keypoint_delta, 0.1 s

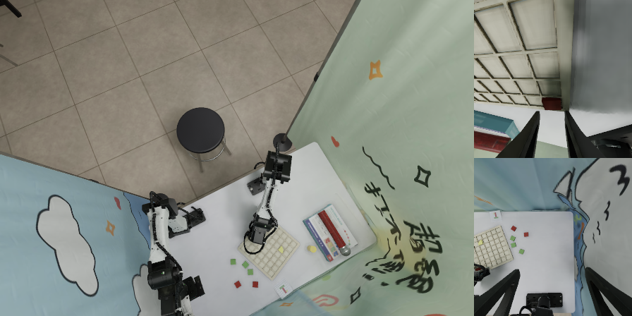R -171 1050 -250, 22 87 -45, -89 -1 -45, 94. L 152 1332 39, 27 96 5, -65 15 74, 36. Camera 1358, 0 97 25, 100 0 0

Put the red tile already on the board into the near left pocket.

R500500500 L515497499465502503477510498
